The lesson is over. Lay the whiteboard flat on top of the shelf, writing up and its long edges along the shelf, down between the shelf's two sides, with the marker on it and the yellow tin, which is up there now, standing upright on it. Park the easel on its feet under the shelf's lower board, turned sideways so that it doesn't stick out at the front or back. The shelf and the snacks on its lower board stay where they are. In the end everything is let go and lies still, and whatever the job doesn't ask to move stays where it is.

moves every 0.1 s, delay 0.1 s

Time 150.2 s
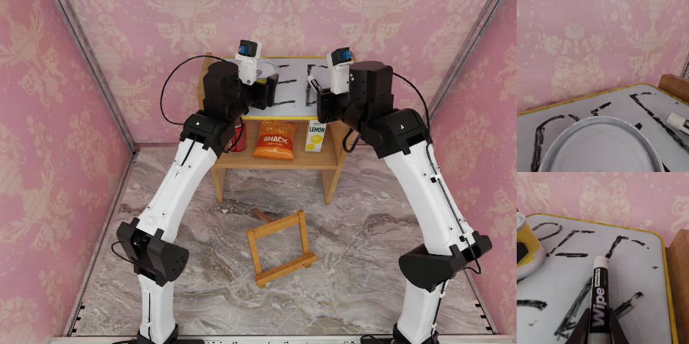C551 R538604398472534590595499530018 L502599411543502590590500457073

R503498505 L496499495498498501490
R503497504 L495500495498498501490
R503497504502500501519 L496499495498498501519
R503497504502500501519 L496499495498498501519
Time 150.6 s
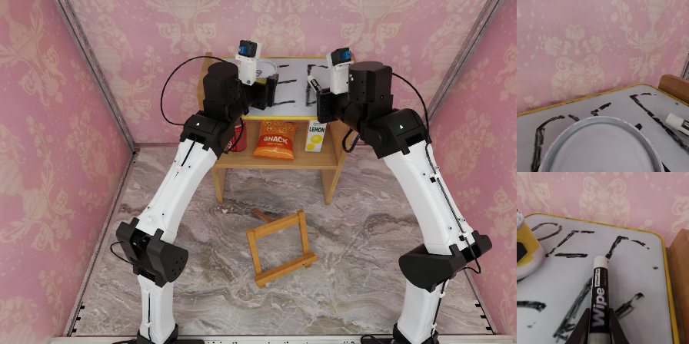C551 R538605399472533590595499530020 L502600411543502590590500457074

R503497503502500500515 L496498495499498500516
R502497501 L498491495
R501497499 L499488495503500498500
R501498498 L499487496503500498500
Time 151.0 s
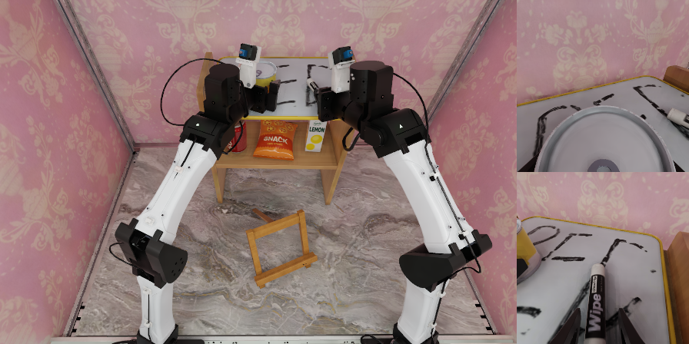C551 R538604400472532591595500530036 L501602411541507591591500459091

R501499498 L500490498503500498500
R501499498 L500492499
R501498498 L500493499
R501497498 L500493499
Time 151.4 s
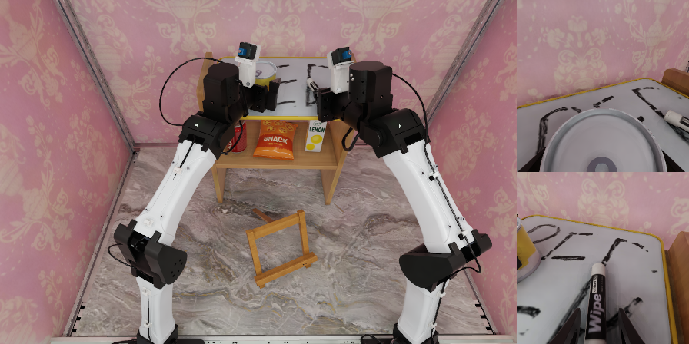C551 R538605400472532590595499530036 L501601410541506591591500459091

R502497498 L500495500
R501497498 L500497500
R501497498
R501498499
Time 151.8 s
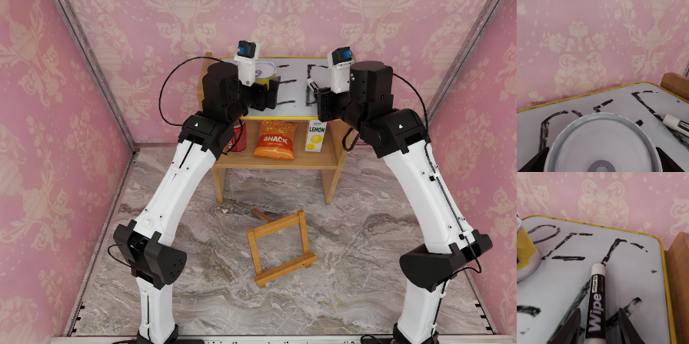C551 R538604400472532590595499530036 L501599410541504591591499459091

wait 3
R501498498 L499499497
R501497497 L497497493
R503493493 L492492483
R504490489 L488489474
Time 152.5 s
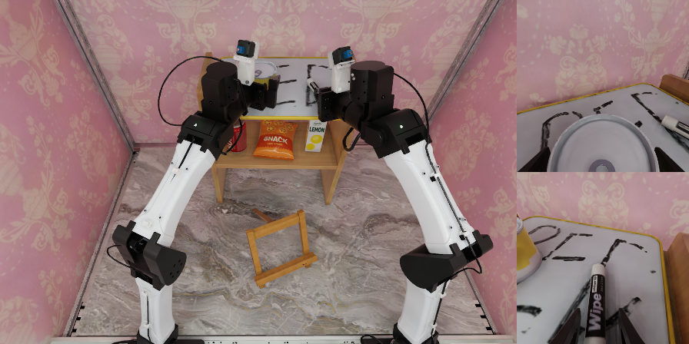C551 R538604400472532590595499530036 L500598409541503591591499459091

R505487485 L484489466
R505488483 L482492463
R504490483 L485500468497500502500
R506493479 L487507469496501502500
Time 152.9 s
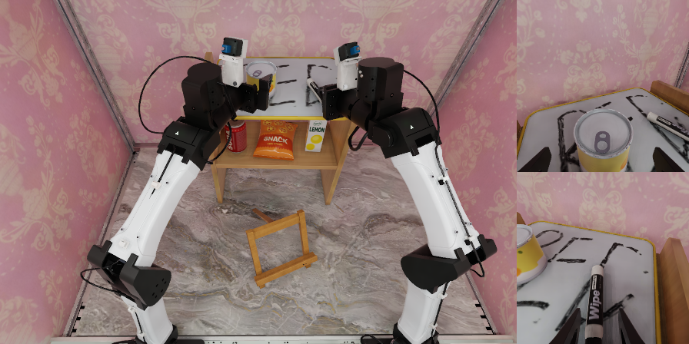C551 R540599396471530591595499530036 L494590397541499591591499459091

R507494475 L488514470494501503500
R507496470 L488518469493502503500
R503499478 L492515479494502503500
R504502475497500499500 L495520477494504501460
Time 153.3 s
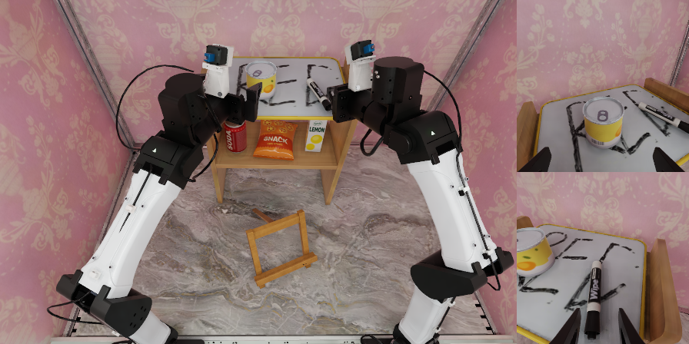C551 R543594388471529591595499531036 L489587385541499591591499459091

R505505473496501499500 L498529475492506501460
R506508468495501498500 L499538471490508501477
R506504472497501499500 L502538471491511499500
R505503479497501500500 L505541473491513498500
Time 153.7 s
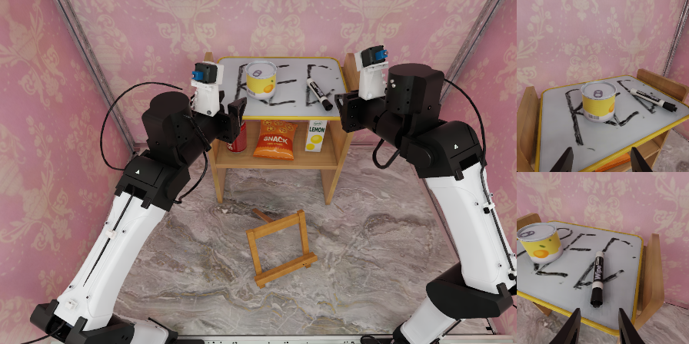C551 R545592379470529591595499532036 L486592374545502589589497455051

R503506487497502500500 L508546476491514497500
R499512495495502499500 L509536486493511497500
R496515500495501498500 L508537491493511497500
R496514503495501498500 L507538492493511496500
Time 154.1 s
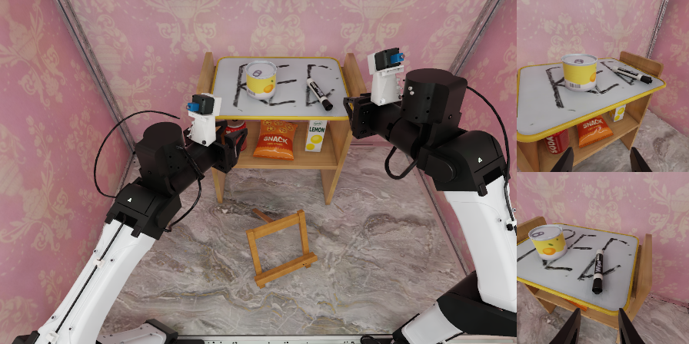C551 R548590373470528591595499532036 L487603365555507583583491445051

R496513503496501499500 L506547490492513496500
R496512503496501499500 L506537492494511496500
R496511504496501499500 L506535493495512496500
R497509503497501499500 L507536493495513495500
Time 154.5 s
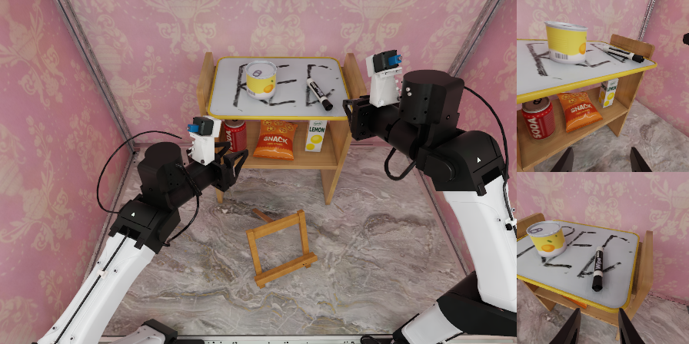C551 R547591373470529591595499531036 L488615361563510577577484438051

R497508504 L506545491493514495500
R497506504 L506537493494512496500
R498505504 L507535492495512495500
R498504503 L506535491496513495500
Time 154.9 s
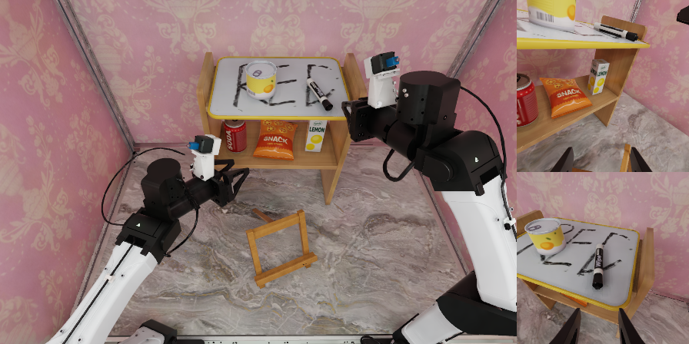C551 R547592373471531591595499531036 L488627358572512569569477432051

R499502502 L505543489494514495500
L504534492495511496500
L505534490495512496500
L504535489495512495500
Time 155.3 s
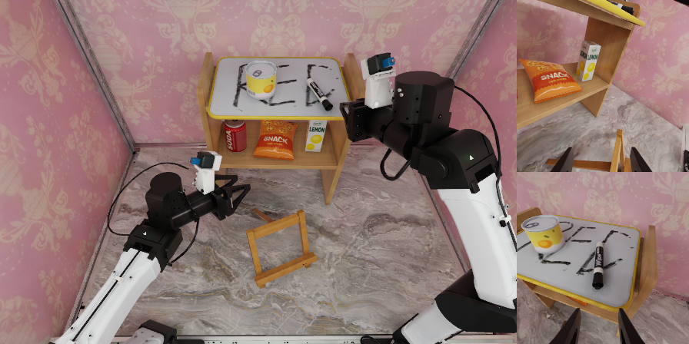C551 R547593374471532590595499530036 L489638355579512560561470427051

L503544487494513495500
L503536490494511496500
L503531490495511496500
L503528492496511496500
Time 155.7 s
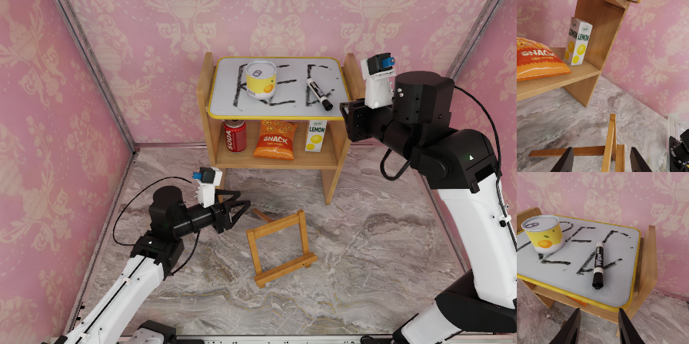C551 R547593374471532590595499530036 L490649351585511552552463423051

L502533492495510497500
L502534493494509498500
L501527493495508498500
L501522495496506499500
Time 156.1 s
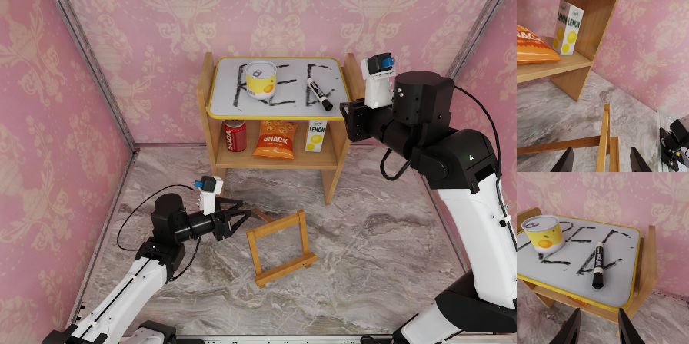C551 R547593374471532590595499530036 L490656348589510544544460420051

L500520496496505499500
L500520496495504499500
L499521497495504500500
L499522497494504500500
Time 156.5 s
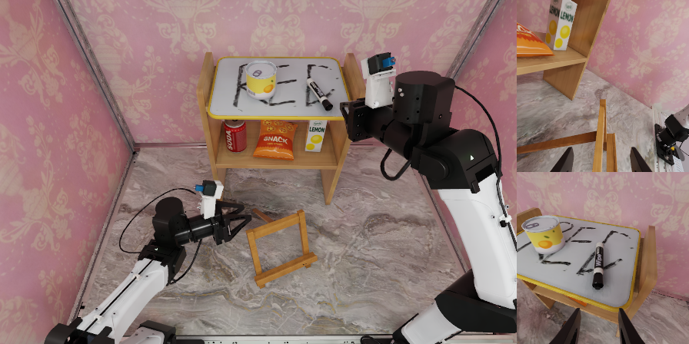C551 R547593374471532590595499530036 L491658347591508541540459418051

L498522497494504500500
L498521497494503500500
L498518498495502500500
L499515499495502500500
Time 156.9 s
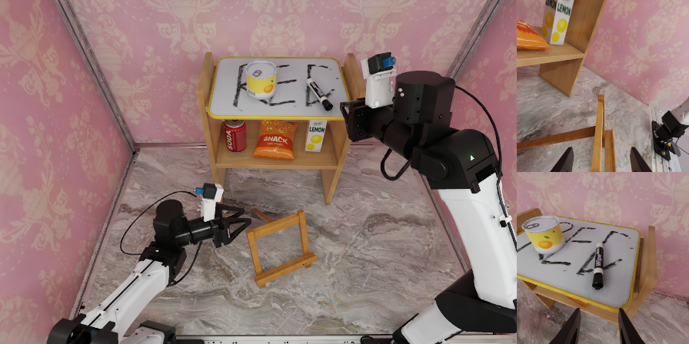C551 R547593374471532590595499530036 L491660346592508538538457418051

L499514500495501501500
L498515501495501501500
L498515501495501501500
L498514500495501501500
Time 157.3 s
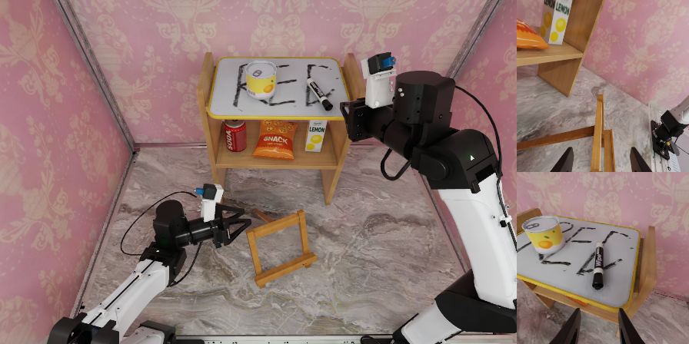C551 R547593374471532590595499530036 L491661346592508538537457418051

L500509499497501501500
L500503499
hold
hold
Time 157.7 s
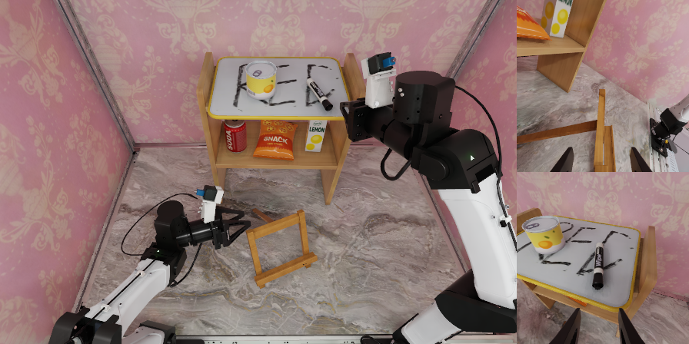C551 R547593374471532590595499530036 L490664345593509537537454419051

hold
hold
hold
hold
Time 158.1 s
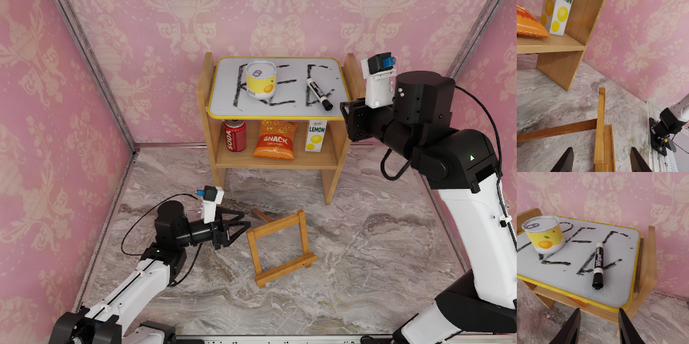C551 R547593374471532590595499530036 L490664345593510536537454419051

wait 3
L501501500
L501503499
L503510496
L506517494
L508524491
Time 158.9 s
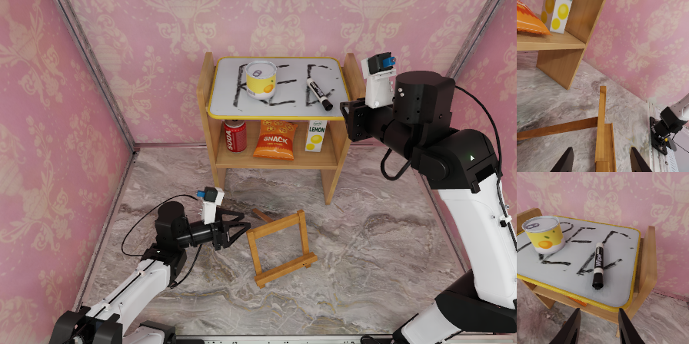C551 R547593374471532590595499530036 L490666345593511536537453420051

L510525491
L510523491503499499500
L509518493504499498500
L508511495505499498500
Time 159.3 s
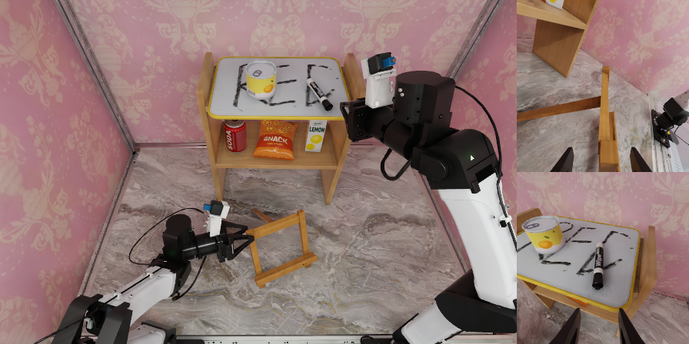C551 R547593374471532590595499530036 L493677341593513535537452421051

L507505497505499497500
L506502497505499497500
L505502497504499498500
L505502497503499498500
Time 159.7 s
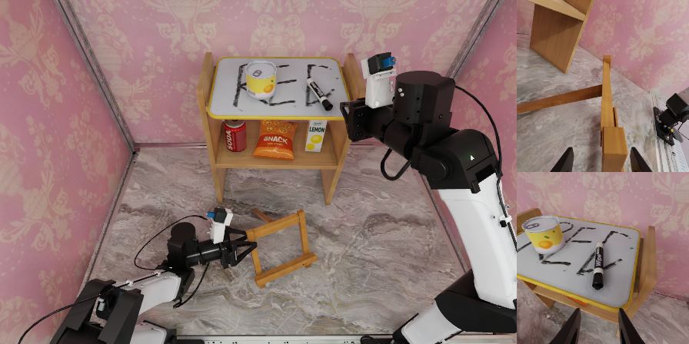C551 R547593374471532590595499530036 L494682339593512535536453420051

L504502497503499498500
L503501498502499498500
L503502497
L504501497502499498500
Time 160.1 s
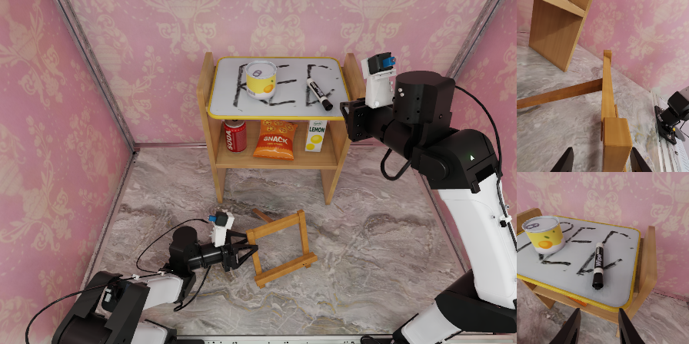C551 R547593374471532590595499530036 L495684339593512535536453419051

L504502497
L503500498
L502497499
L502496499
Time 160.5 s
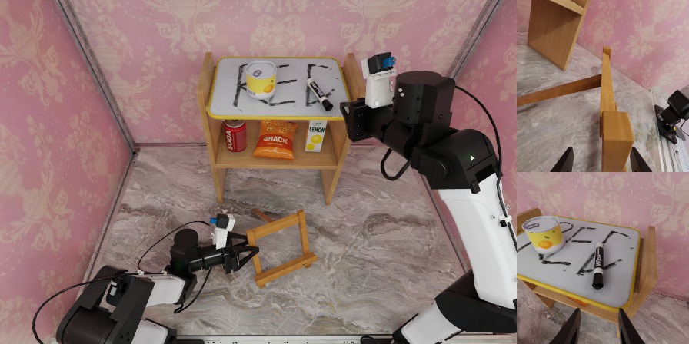C551 R547593374471532590595499530036 L496685338593511535536454419051

L502497498
L502498498
L502498499
L501498500501499500460
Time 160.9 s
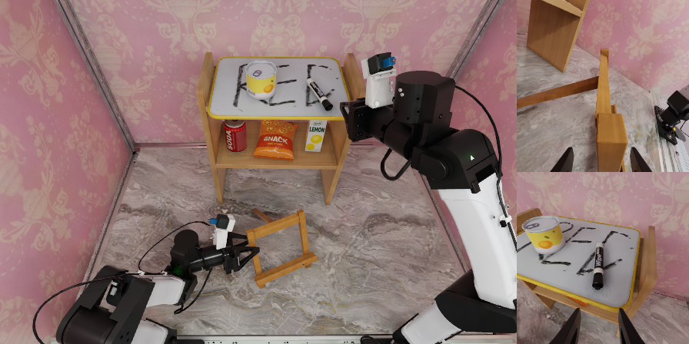C551 R547593374471532590595499530036 L496685338593510535536454419051

L500499500501499500460
L500499500501500500468
L499501500500500500486
L499501500499500500486
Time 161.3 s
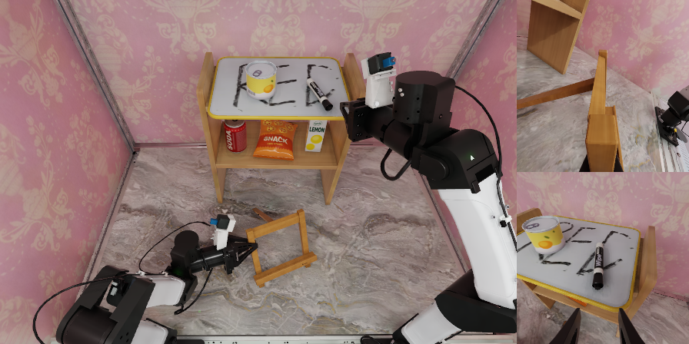C551 R547593374471532590595499530036 L496684338593509536536455418014

L499501500499500500486
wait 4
L500496500
L501492500
L506491502499493500490
L512491505499487500490
L517492508500481499490
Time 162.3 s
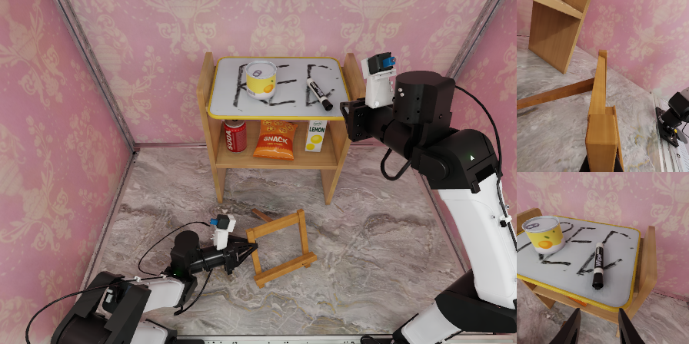C551 R547593374471532590595499530036 L497684337592511538538455420014

L517493512501476499490
L515494515501472498490
L512495518501470498490
L510495522502467498490
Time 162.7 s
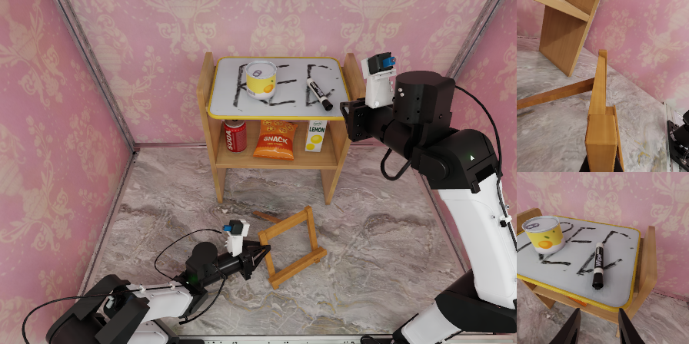C551 R547593374471532590595499530036 L506684336585512551551455426014

L509496525502465499490
L509495528501464499490
L507495528501463499490
L505496531501463499490
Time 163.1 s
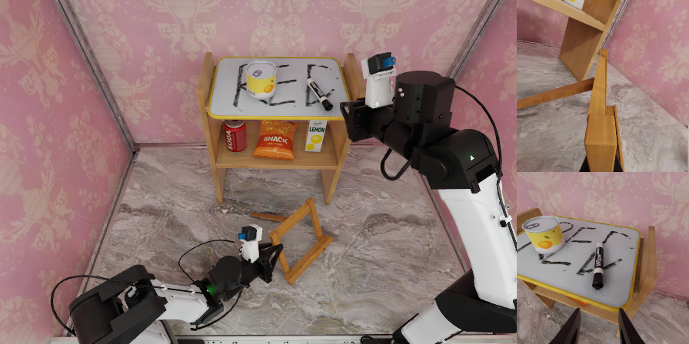C551 R547593374471532590595499530036 L514684338571512570567456440014

L504496533502464500490
L502496538502466500490
L501496541502468500490
L501496545502471500490
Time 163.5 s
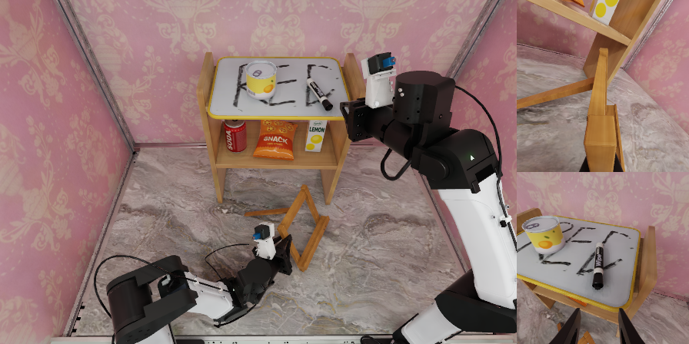C551 R547593374471532590595499530036 L519685346548512587581456461014

L502496547501474500490
L500496535501482500490
L498496537501483501490
L499496537501485501490
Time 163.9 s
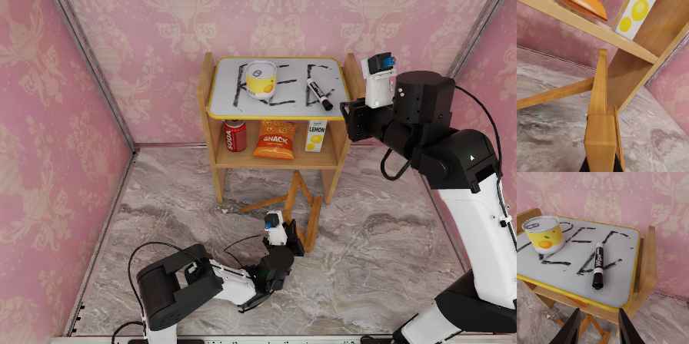C551 R547593374471532590595499530036 L522685357529511595587457478014

L502496538501486500490
L501497534501487501490
L501497528501489501490
L501497525501490501490
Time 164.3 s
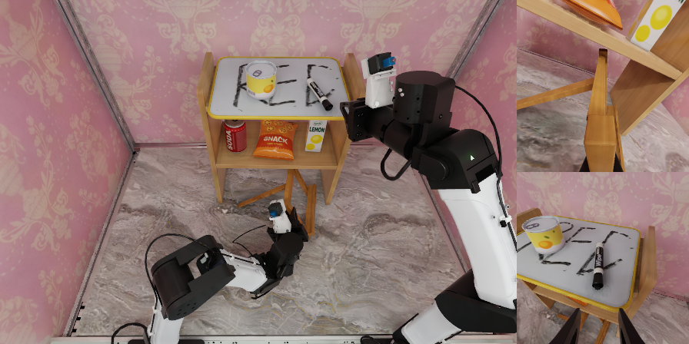C551 R547593374471532590595499530036 L524685367517511598589457489014

L501497522501492501490
L500497519501493501490
L500497516501494501490
L500497515501494501490
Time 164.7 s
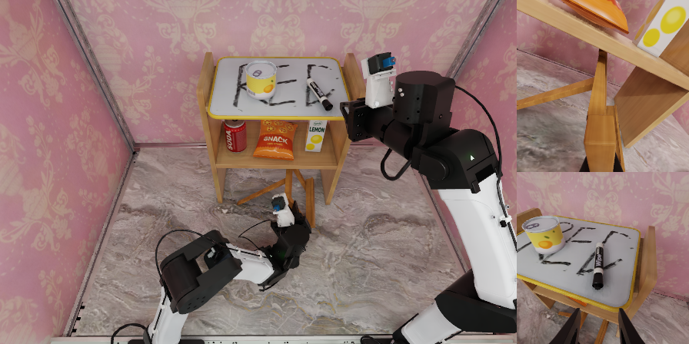C551 R547593374471532590595499530036 L525685372512511599590457494014

L500497515501494501490
L500498516501494501490
L499498515501495501490
L499498512501496501490
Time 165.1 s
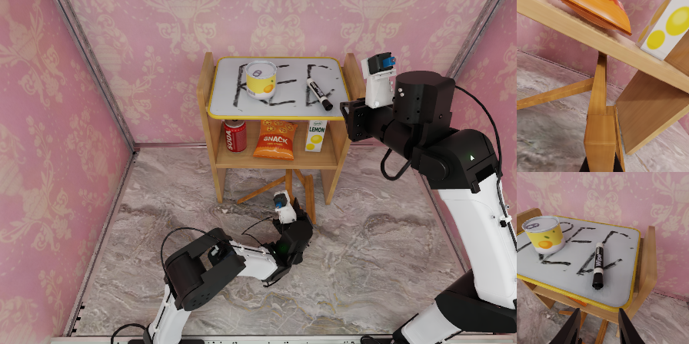C551 R547593374471532590595499530036 L525685375508511599590457497014

L498498509501497501490
L498498507501497501490
L499498507501497501490
L498498507501497501490
L498498507501497501490
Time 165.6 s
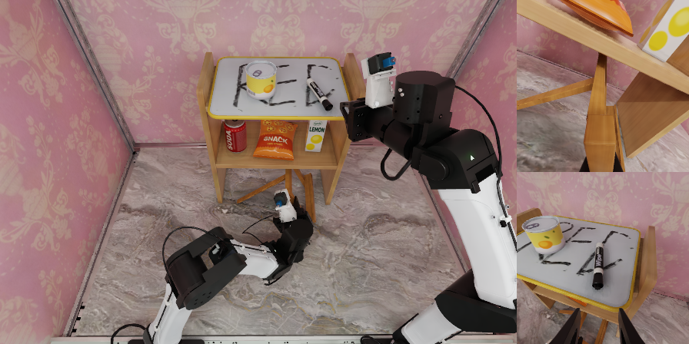C551 R547593374471532590595499530036 L525685376507511599590457498014

L498498506
L499498504
L499498502
L500498500
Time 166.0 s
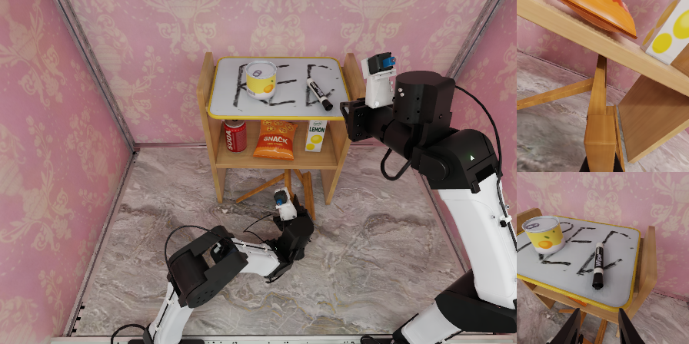C551 R547593374471532590595499530036 L525685378506510599590457499014

hold
L500498500
hold
hold
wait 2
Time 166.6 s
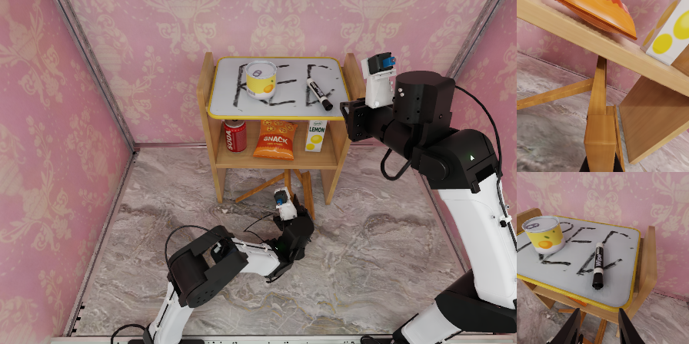C551 R547593374471532590595499530036 L525684378505510599590457500014

L500499502
L500499505
L500499512
L500499519
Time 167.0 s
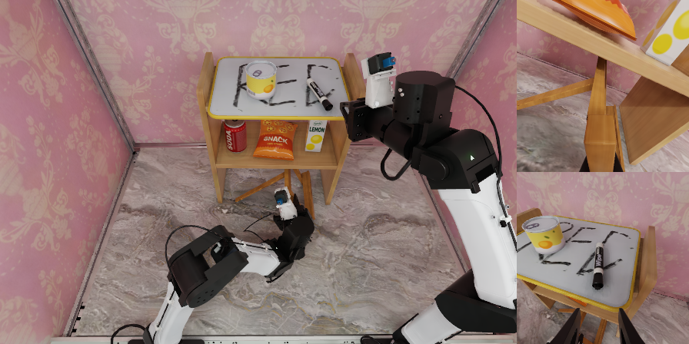C551 R547593374471532590595499530036 L525684378504510599591458500014

L501499526
L503499530499503499490
L506499530499504498490
L507499527499505498490
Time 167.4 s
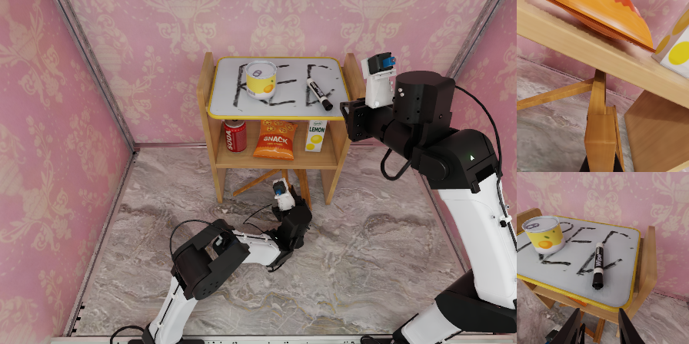C551 R547593374471532590595499530036 L523684387501510600591458503014

L509500521499506498490
L509500516500506498490
L510500513500506498490
L509499511500505498490
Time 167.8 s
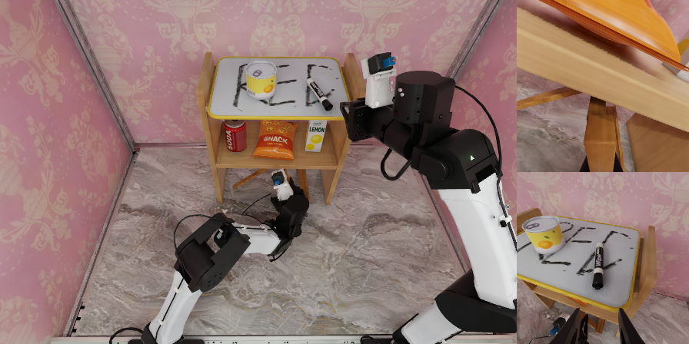C551 R547593374471532590595499530036 L523684395502510600591458503014

L508500510499505499490
L508500509499505499490
L507500506499504499490
L507500506499504498490
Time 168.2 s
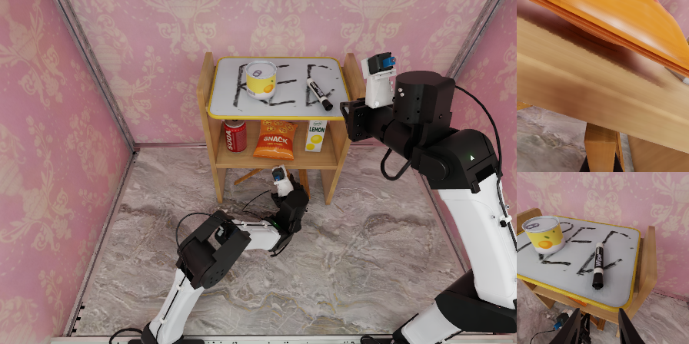C551 R547593374471532590595499530036 L524684398503510599591458502014

L507500507499504498490
L507500507499504498490
L506501504499504498490
L506501501500504498490
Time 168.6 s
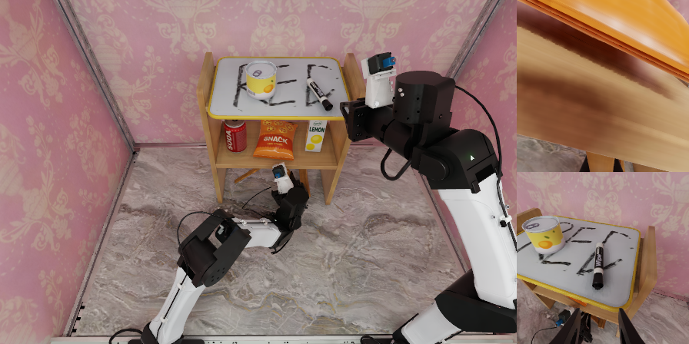C551 R547593374471532590595499530036 L524684400503510599591458502014

L506501500500504498490
L506501500500504498490
L506501500500504498490
L505501500500503498490
L505500499500503498490
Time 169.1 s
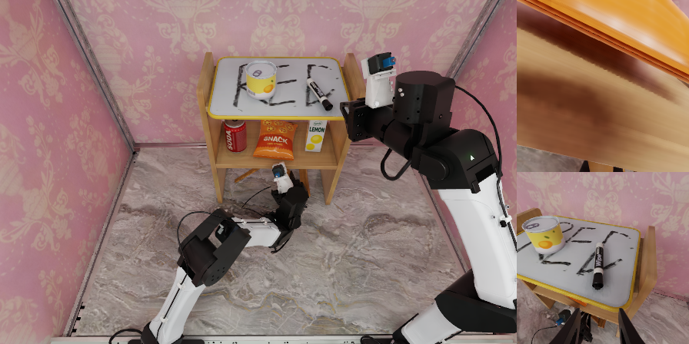C551 R547593374471532590595499530036 L524684401503510599591458501014

L505500499
L504500499
L503500499
L502500499
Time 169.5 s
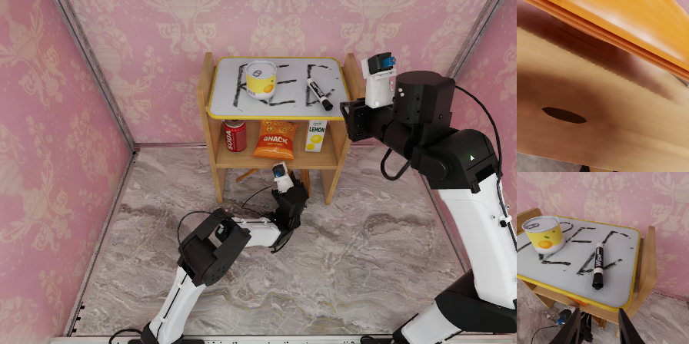C551 R547593374471532590595499530036 L525684401505510599591458499014

hold
hold
hold
L500499500500500500522
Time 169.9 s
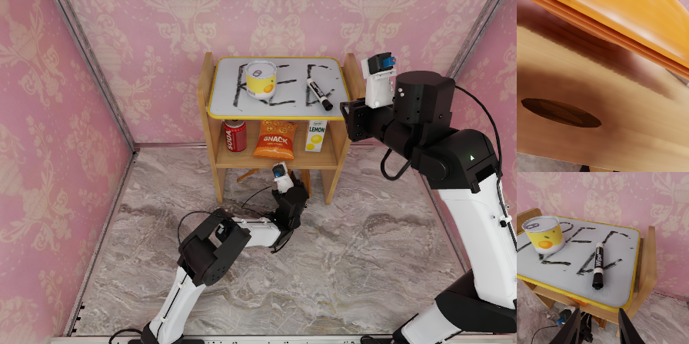C551 R547593374471532590595499530036 L525684401506510599590457499014

L499500500500500500522
L499500500500500501519
hold
L499501499
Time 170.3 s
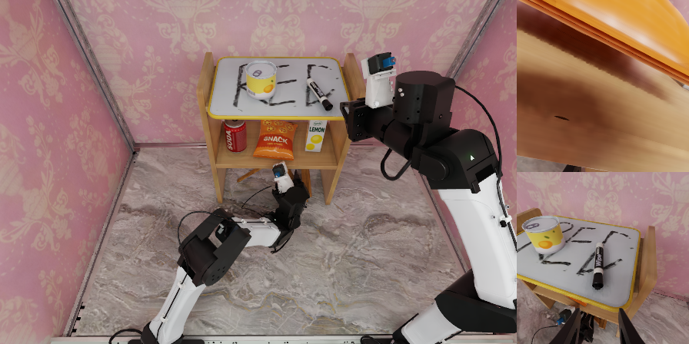C551 R547593374471532590595499530036 L525684401507509599590456498035

L499501499
L498502497
L498501494
L498501486
L497502479
L497500468
L497491462
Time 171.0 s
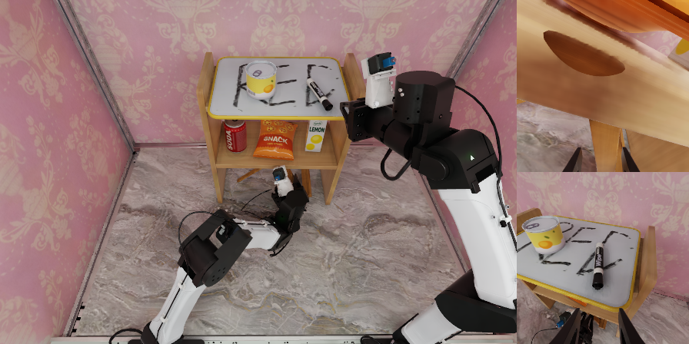C551 R547593374471532590595499530036 L525688397507512599591459499035

L496483461502498497500
L494480465503497496500
L492483473503496496500
L491488477502496497500
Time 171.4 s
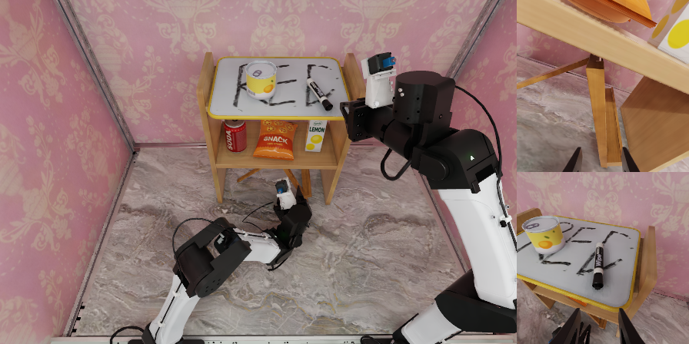C551 R547593374471532590595499530036 L526687386508512599591459497035

L491491481501497498500
L492492482501497498500
L493490485502498498500
L493490486502498498500
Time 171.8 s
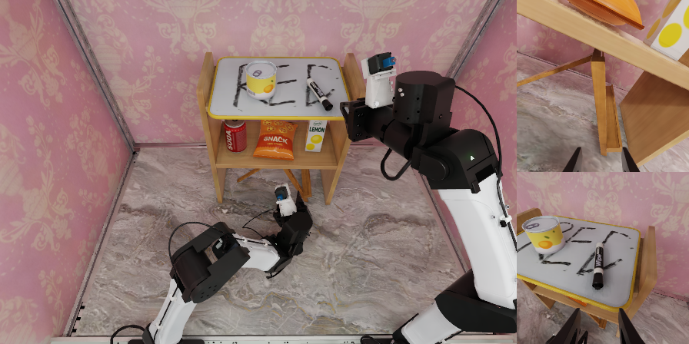C551 R547593374471532590595499530036 L526686381508512599591459498035

L493491488501498498500
L493490488501498498500
L494490487
L494492488
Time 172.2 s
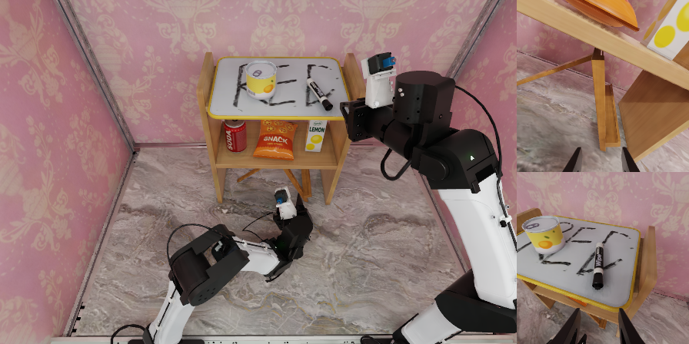C551 R547593374471532590595499530036 L526686378508511599591458498035

L494493491
L493493494
L493492495
L493492495
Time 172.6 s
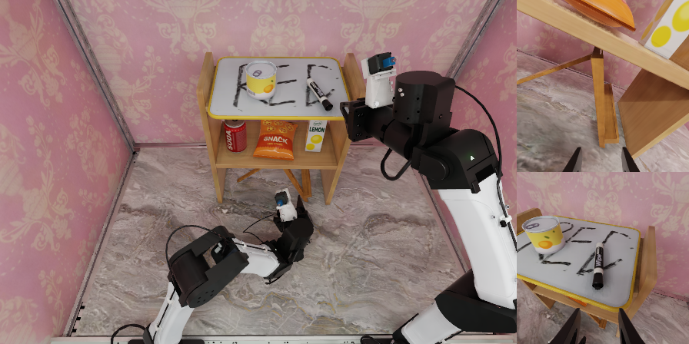C551 R547593374471532590595499530036 L526686377507511599591458498035

L495493496
L498496497
hold
L500502499
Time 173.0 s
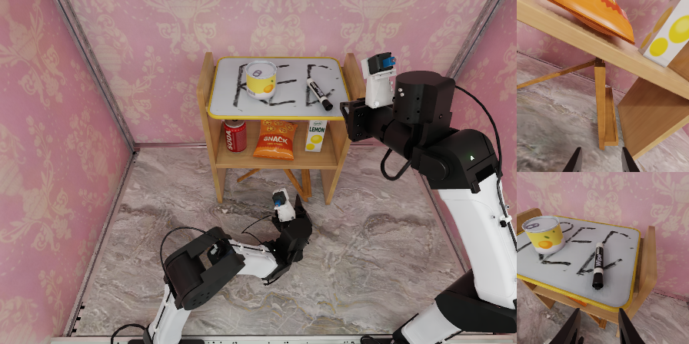C551 R547593374471532590595499530036 L524683376506510599590457499035

hold
hold
hold
hold
